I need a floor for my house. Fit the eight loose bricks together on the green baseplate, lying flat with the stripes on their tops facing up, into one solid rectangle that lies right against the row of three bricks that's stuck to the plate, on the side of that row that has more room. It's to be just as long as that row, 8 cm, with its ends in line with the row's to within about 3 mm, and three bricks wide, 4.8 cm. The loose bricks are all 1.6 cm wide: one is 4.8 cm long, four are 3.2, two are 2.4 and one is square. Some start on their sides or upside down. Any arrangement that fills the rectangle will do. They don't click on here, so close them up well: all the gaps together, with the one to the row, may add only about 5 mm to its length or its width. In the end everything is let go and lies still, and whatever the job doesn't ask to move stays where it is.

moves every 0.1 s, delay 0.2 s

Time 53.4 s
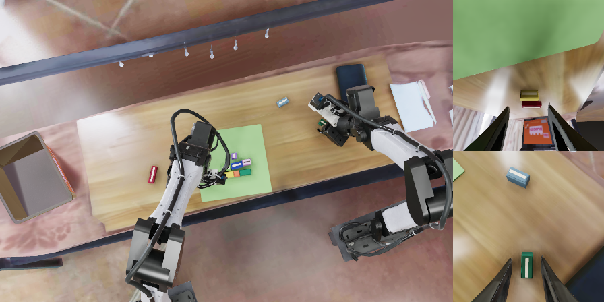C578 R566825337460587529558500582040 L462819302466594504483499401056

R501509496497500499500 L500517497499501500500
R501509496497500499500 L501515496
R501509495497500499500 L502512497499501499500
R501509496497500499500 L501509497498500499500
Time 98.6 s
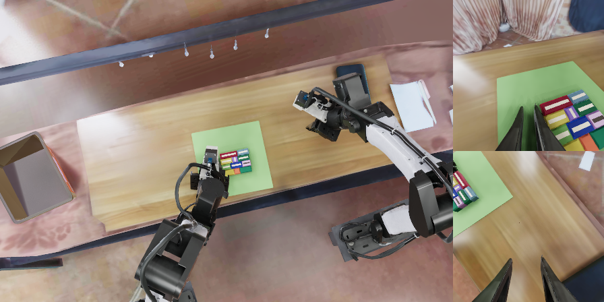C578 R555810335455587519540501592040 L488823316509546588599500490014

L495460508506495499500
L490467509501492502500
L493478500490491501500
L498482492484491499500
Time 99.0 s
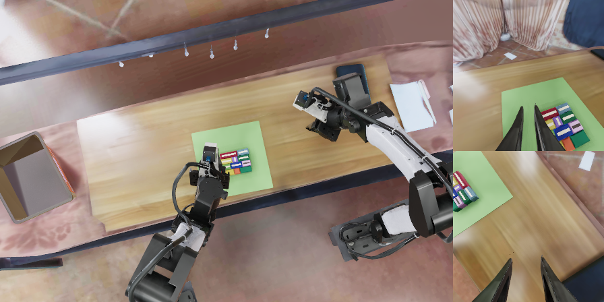C578 R555810335455587519540501592040 L488812318510540591600498490014

L511483481477495496500
L522483476472498493500
L522489481475499495540
L519495488480499497540
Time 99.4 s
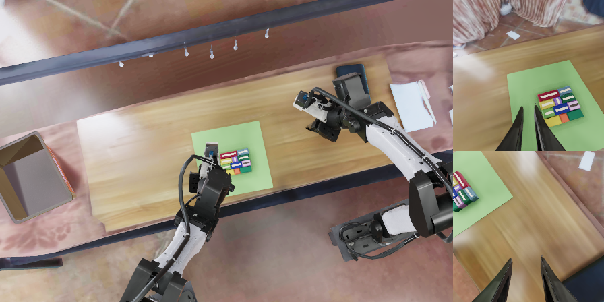C578 R555810335455587519540501592040 L487813309502567574600504494014

L509506490487498499540
L501516490491498500539
L499515495495499501527
L499511498497501502508
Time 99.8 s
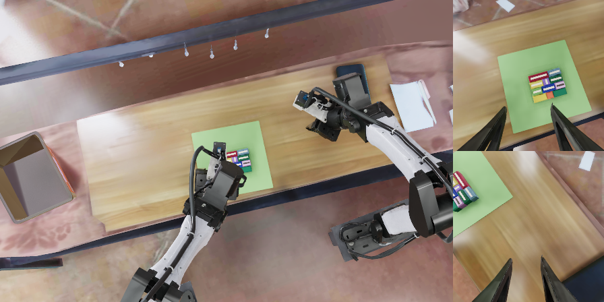C578 R555810335455587519540501592040 L492811303504582558600501492074

L498510498497501503500
L497509498497500503500
L497509498498500503500
L497509499498500503500
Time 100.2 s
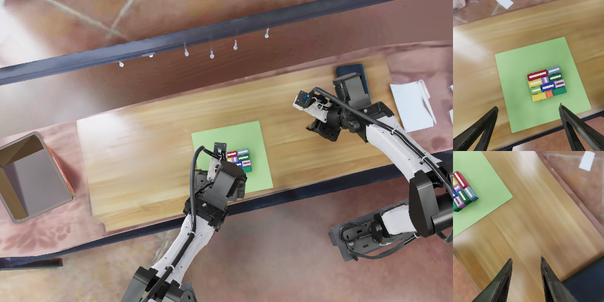C578 R555810335455587519540501592040 L492812303504582557600501491092

L497509498497500503500
L497509498497500503500
L497509499498500502500
L497509499498500502500
L497509498497499502500
L497509498498499503500
L497509499498499502500
L497509499498499502500
L497509499498499503500
L497509499498499503500
L497509499498499502500
L496509499498499502500
L497509499498499503500
L497509499498499503500
L497509499498499502500
L496509499498499502500
L497509499498499503500
L496509499498499503500
L496509499498499503500
L497509499498499502500
L497509499498499502500
R496501501502518504469 L487501499498505501460
R492501501503536507469 L477494500499511500460
R478510489508552515486 L461491494499519499470
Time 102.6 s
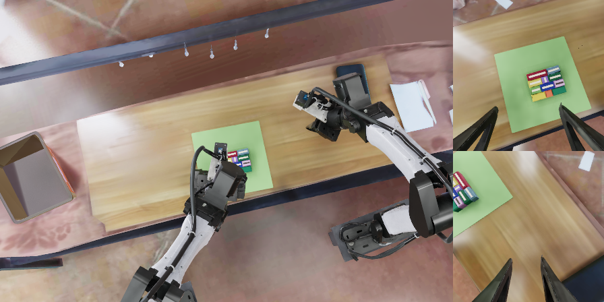C578 R554809336454586521541499591031 L493812302505582556599501490081

R469523480512561522500 L450488490499525499488
R462534468514559523500 L439492488500528500495
R466540466516558520500 L433496488500529502500
R470538475513546512500 L431498495501526502500
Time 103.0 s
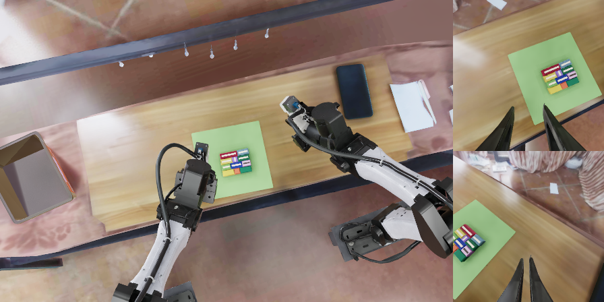C578 R534806333446565554569496572007 L478809301514583554597499477041

R475529485513535508500 L433497502502523502500
R493520497510522503500 L447496505501515501500
R508520501506512499500 L458496507501508501500
R518527500502506495500 L485504499498506499500
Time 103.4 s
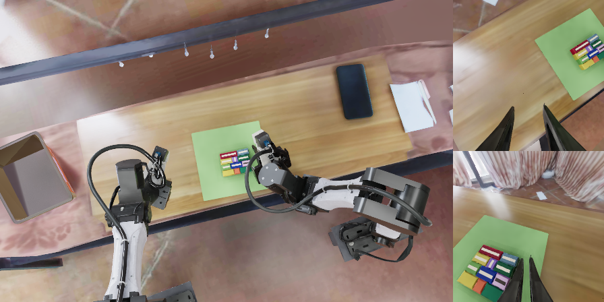C578 R515817320457551575587501549007 L452809298521585548593499462041

R516532499500503493500 L503511493496506498500
R517533497500502492500 L507510495497505498500
R517531497500501492500 L504508498498503499500
R519529497499502491500 L503508498498502499500
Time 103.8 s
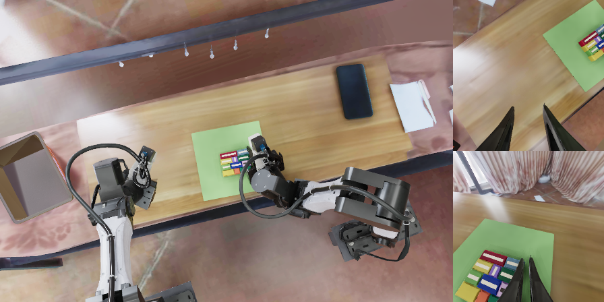C578 R513820320459548577589503546007 L446809298523585547590499457041

R522530496498502489500 L502508498498501498500
R523532496498502488500 L502508498498501498500
R524535495498502487500 L502508497498501498500
R524534495498502487500 L502508498
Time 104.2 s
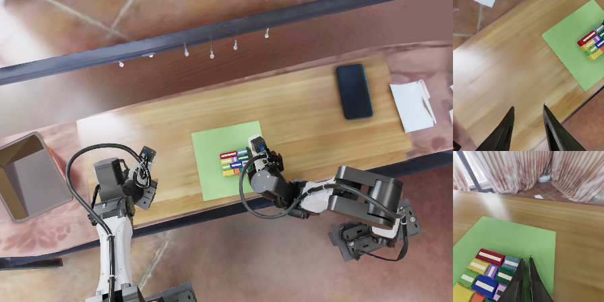C578 R513822320458548577589503546007 L447809298524585547590499456041

R524534495497501487500 L502508498
R523534495497501487500 L501508498
R523534495497501488500 L501507498
R522534494497501488500 L501508498
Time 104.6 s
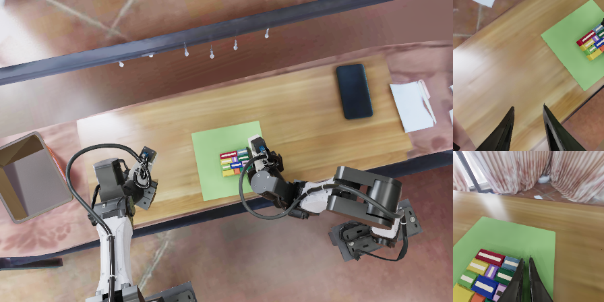C578 R513822321459547578589503545007 L447809298524585547590499456041

R523534494497501487500 L501508498
R523534494497500487500 L501508498
R523534494497501487500 L501508498
R523534493497500487500 L501508498
R523534494497501487500 L501506498
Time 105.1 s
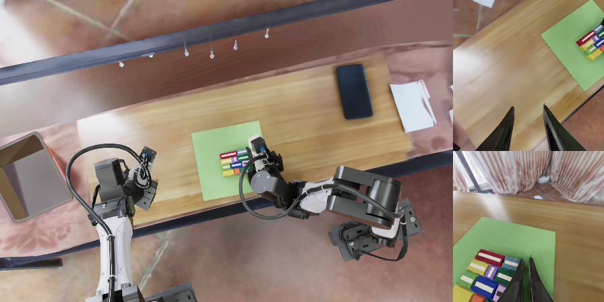C578 R513822321459547578589503545007 L447809298524585547590499456041

R523534494497501487500 L500504499
R523534494497501487500
R523533494497501487500
R516515497499501493500
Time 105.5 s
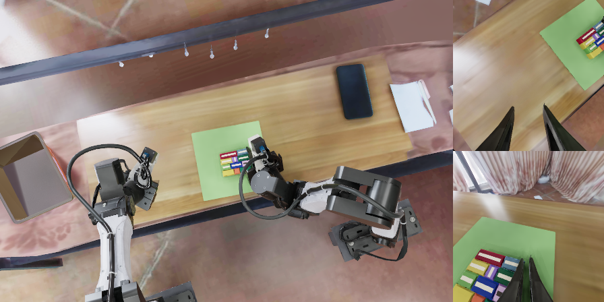C578 R513822321459547578589503545007 L447811298525585545589497455041

R510496499501501500500
R508490499501501501500
R507486499502501502500
R520493506502505497500
R534503512502509491500
R539517509500509486500
